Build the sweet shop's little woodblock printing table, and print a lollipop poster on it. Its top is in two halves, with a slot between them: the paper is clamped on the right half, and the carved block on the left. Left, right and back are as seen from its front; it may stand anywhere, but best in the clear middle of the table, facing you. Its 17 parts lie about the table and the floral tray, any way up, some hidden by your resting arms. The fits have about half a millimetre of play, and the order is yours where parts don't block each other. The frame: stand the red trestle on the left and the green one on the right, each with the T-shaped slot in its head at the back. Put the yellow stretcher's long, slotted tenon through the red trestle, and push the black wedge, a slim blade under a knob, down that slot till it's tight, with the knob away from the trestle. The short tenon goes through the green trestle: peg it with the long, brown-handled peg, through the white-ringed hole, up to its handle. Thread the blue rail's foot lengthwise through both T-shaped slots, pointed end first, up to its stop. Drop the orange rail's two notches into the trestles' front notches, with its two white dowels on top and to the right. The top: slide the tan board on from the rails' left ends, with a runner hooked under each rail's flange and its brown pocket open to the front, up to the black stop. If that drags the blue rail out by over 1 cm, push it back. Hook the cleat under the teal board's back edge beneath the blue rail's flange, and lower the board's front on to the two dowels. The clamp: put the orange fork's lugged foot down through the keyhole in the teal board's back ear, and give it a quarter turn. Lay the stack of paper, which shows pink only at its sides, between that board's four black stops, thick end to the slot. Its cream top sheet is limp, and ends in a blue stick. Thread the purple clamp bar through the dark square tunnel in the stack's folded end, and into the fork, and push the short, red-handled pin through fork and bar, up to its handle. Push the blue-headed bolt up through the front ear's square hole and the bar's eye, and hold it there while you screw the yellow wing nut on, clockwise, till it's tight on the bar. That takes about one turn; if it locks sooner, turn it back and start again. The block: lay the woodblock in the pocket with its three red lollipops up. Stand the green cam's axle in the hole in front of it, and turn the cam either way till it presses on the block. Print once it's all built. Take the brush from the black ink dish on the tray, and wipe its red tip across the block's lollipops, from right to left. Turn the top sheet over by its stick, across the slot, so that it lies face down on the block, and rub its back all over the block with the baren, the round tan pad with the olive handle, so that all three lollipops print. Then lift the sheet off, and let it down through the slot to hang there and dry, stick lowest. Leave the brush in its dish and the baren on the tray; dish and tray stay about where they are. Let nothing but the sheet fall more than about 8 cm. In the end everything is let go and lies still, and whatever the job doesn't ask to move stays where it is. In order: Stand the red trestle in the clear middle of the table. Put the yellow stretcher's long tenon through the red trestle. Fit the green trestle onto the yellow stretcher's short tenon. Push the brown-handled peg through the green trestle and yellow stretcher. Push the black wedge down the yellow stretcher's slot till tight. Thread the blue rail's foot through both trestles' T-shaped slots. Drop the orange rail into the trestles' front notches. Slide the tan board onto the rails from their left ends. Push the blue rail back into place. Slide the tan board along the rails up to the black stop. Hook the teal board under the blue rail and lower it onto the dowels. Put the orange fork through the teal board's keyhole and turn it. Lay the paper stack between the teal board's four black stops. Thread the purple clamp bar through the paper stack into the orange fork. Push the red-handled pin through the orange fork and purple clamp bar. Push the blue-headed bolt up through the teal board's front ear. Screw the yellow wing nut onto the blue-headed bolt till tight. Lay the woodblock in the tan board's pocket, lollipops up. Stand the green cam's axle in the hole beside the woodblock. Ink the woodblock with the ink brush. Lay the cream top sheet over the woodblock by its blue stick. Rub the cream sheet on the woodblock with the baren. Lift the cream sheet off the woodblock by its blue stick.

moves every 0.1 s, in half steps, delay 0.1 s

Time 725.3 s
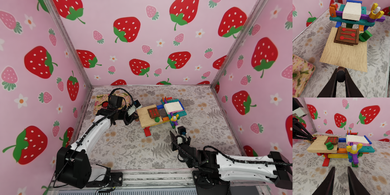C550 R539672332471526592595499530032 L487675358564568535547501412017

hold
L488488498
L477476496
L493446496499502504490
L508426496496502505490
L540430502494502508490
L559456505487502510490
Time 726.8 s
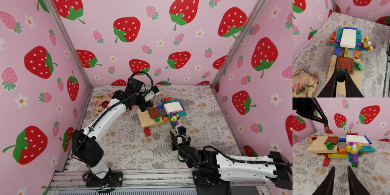C550 R539672332471526592595499530032 L512657368562571533544504410017

L546526520492494509490
L538542514492494509490
L525550511492494509490
L515540507496494507490
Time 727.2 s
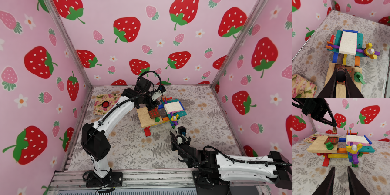C550 R539672332471526592595499530032 L520661370560574532544503410017

L508536506498496506490
L499530504499496504490
L496536502496496505490
L493542496495496506490
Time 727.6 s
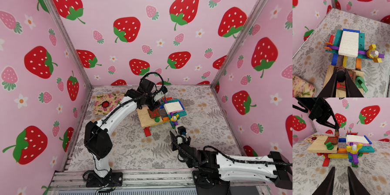C550 R539672332471526592595499530032 L522663372559574533545504411017

L493538496495496506490
L493530496495496506490
L485522496496498505490
L478520495496498505490
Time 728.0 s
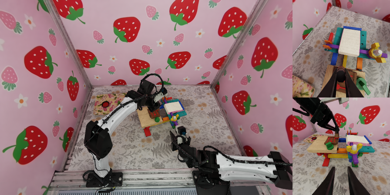C550 R539672332471526592595499530032 L522665372558575532545503411017

L475520495496498505490
L476516491
L472510490
L471512488
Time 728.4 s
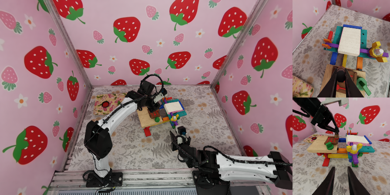C550 R539672332471526592595499530032 L521666371558575532545503411017

L463512488
L460512485496498505490
L460512485496498505490
L468512486495500506490
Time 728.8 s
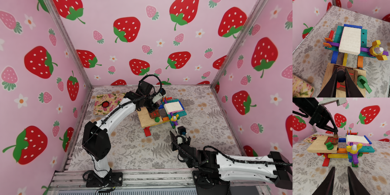C550 R539672332471526592595499530032 L519666371559574533546503411017

L475512487495500506490
L479512485495500506490
L479512485495500506490
L479512485495500506490
L480512486495500506490
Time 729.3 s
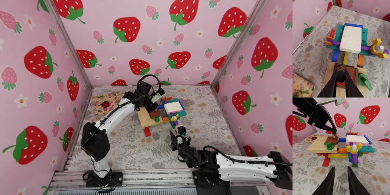C550 R539672332471526592595499530032 L518666371559574533546503411017

L483512489495500506490
L489512491496500505490
L492512494
L494512495
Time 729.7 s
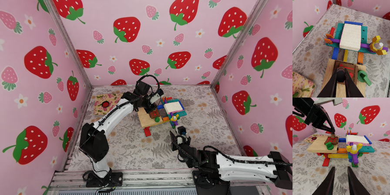C550 R539672332471526592595499530032 L516666370558575532545503411017

L497512497
L497512497
L497512497
L497512497
L498510499
L498510499
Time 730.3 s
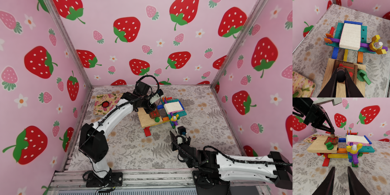C550 R539672332471526592595499530032 L516666370558575532545503411017

L500508500
L500508500
L500508500
L500508500
L500508500
L500508500
L500508500
L501508498
L501506498
L501506498
L493508496496500502490
L485508493493500502490
L478510489493498502490
L471510488495498503490
L468510486495498503490
L462508483495498506490
L462508483495498506490
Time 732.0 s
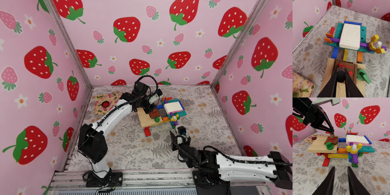C550 R539672332471526592595499530032 L515666369560574532545502411017

L462508483494498508490
L462508483496498507490
L462508483496500507490
L465508486495498509490
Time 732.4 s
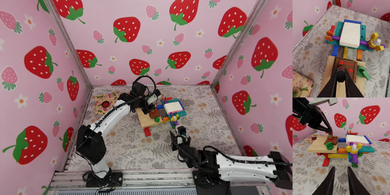C550 R539672332471526592595499530032 L513666368560573531545501411017

L471508488495498509490
L475508489497498510490
L475508489497498510490
L475508489495498509490
L475508489495498509490
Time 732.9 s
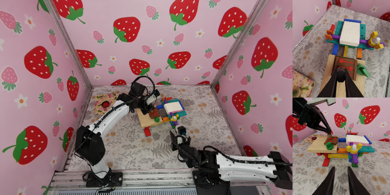C550 R539672332471526592595499530032 L512666368560573531545501411017

L475508489495498509490
L481506492496498507490
L487508494498498506490
L490508497
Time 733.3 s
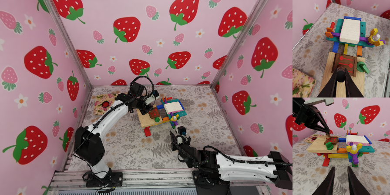C550 R539672332471526592595499530032 L510666367559575530544501410017

L491508498
L491508498
L494508498
L496508499
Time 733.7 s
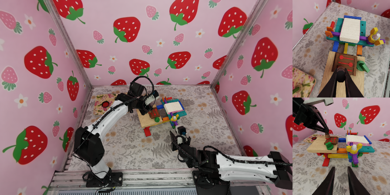C550 R539672332471526592595499530032 L509666367558575531545502411017

L496508499
L497508500
L497508500
L497506500
L497506500
L497506500
L497506500
L497508500
L497506500
L491508498
L484508497
L480508496497498503490
L478508495499500504490
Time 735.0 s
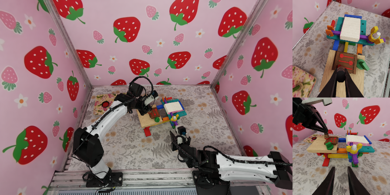C550 R539672332471526592595499530032 L507666366558576531546502411017

L487510497
L493508499
L503492503
L503478503504502498490
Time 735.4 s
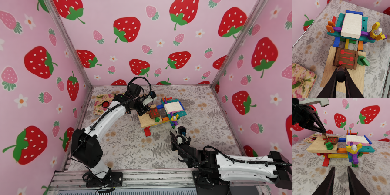C550 R539672332471526592595499530032 L505667366556577531546502411017

L519468503
L546448507509506492490
L584434518516508484490
L607434522520508480490
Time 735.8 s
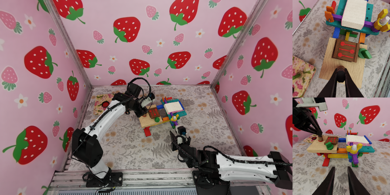C550 R539672332471526592595499530032 L501669363546585526549500413017

L624436523520508473490
L636438525521508468490
L625450529521506468490
L622462529521508466490
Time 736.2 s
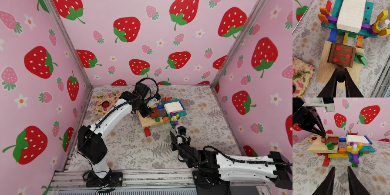C550 R539672332471526592595499530032 L508669362541587527550503413017

L616470527519512461490
L614476526518514460490
L612482526517516462490
L610488525515518463490
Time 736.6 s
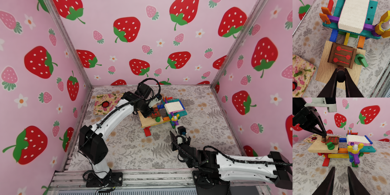C550 R539672332471526592595499530032 L508669362539587529552505415017

L610488525514518462490
L608488523512518463490
L600486521512518463490
L590486521512516463490
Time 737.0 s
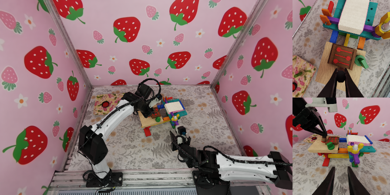C550 R539672332471526592595499530032 L509669363540587530552506415017

L582486517512516463490
L575486516511516465490
L571486515510518467490
L567486514509518468490
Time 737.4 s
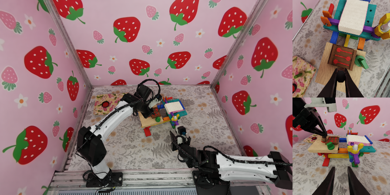C550 R539672332471526592595499530032 L509669363542585532552506415017

L567486514507516470490
L563486512508516472490
L559486511508516472490
L559486511508516472490
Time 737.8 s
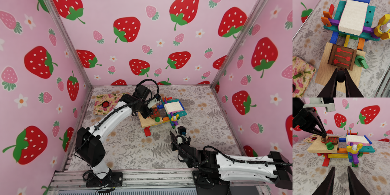C550 R539672332471526592595499530032 L508670362543584532552505415017

L562486510508516472490
L565486510506516474490
L565486510506516474490
L562486510506516474490
